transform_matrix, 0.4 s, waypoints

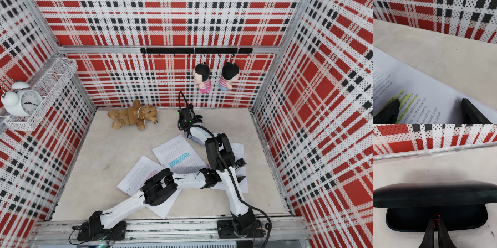R 600 -97 49, 74 -11 -67, -14 -99 0, 7. L 275 -359 13, 35 -83 -43, -92 -39 0, 80. Camera -112 -52 899, 63 -2 -78, -2 -100 1
right matrix: 0.661 -0.144 0.737 0.600 -0.094 -0.990 -0.108 -0.097 0.745 0.002 -0.667 0.049; gripper: 0.007
left matrix: 0.162 -0.923 0.350 0.275 -0.396 -0.385 -0.833 -0.359 0.904 -0.004 -0.428 0.013; gripper: 0.080

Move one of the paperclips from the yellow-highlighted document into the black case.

right matrix: 0.640 -0.144 0.755 0.609 -0.094 -0.990 -0.109 -0.100 0.762 -0.001 -0.647 0.041; gripper: 0.005
left matrix: 0.178 -0.923 0.342 0.273 -0.428 -0.385 -0.817 -0.356 0.886 -0.001 -0.464 0.000
